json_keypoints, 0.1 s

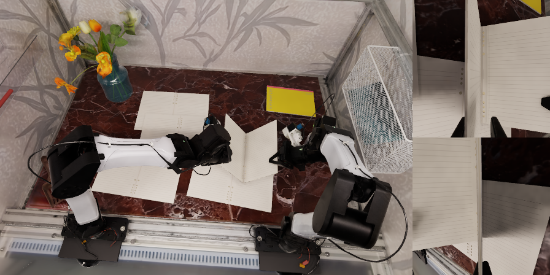R 235 -254 110, 19 60 -78, -5 -78 -62, 2. L 244 -99 121, 46 -52 -72, -6 -83 56, 23. Camera -162 -43 860, 53 2 -85, 6 -100 2
{"right": {"points": [211.9, -326.3, 202.7, 235.1, -245.5, 116.5, 234.0, -262.8, 102.8]}, "left": {"points": [188.8, -36.8, 207.3, 242.7, -116.9, 132.9, 245.3, -81.6, 109.0]}}

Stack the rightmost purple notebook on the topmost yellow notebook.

{"right": {"points": [211.9, -326.3, 202.7, 235.0, -246.3, 115.8, 234.1, -262.0, 103.4]}, "left": {"points": [187.1, -63.6, 225.4, 240.8, -147.4, 154.0, 243.9, -107.1, 126.0]}}
